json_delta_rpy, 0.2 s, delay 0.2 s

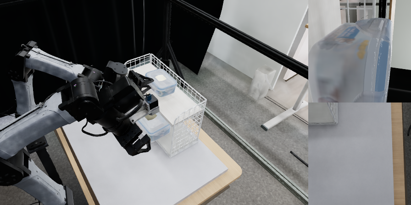R 277 -275 325, 50 -1 -86, 0 -100 1, 95. L 471 -28 273, 95 1 -30, 30 -2 95, 29. Camera 64 -687 901, 40 61 -69, 84 -54 0

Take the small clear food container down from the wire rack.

{"left": {"position": {"x": 0.0, "y": -0.4, "z": -0.6}, "rotation": {"roll": 0.3, "pitch": 0.0, "yaw": -0.1}, "grip": 0.24}}
